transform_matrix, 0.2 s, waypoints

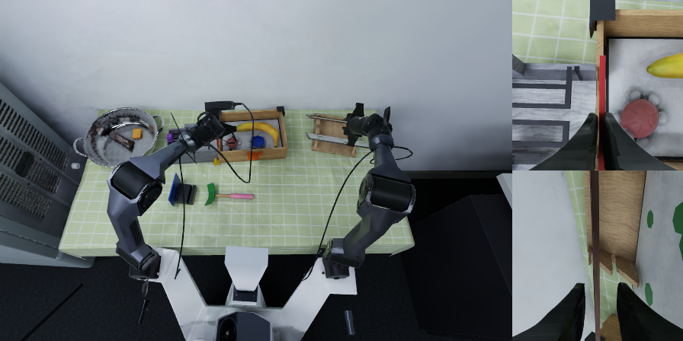R 445 -372 168, 64 5 -77, -76 14 -63, 21. L 427 95 149, 54 5 -84, 8 -100 0, 4. Camera -142 -29 938, 46 -2 -89, 0 -100 2
right matrix: -0.077 -0.765 0.639 0.445 -0.989 0.137 0.045 -0.372 -0.123 -0.629 -0.767 0.168; gripper: 0.021
left matrix: 0.834 0.085 0.545 0.427 0.069 -0.996 0.050 0.095 0.547 -0.004 -0.837 0.149; gripper: 0.004

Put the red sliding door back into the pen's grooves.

right matrix: -0.078 -0.764 0.640 0.445 -0.989 0.139 0.047 -0.372 -0.125 -0.629 -0.767 0.168; gripper: 0.020
left matrix: 0.826 0.086 0.557 0.432 0.072 -0.996 0.047 0.095 0.559 0.001 -0.829 0.147; gripper: 0.000
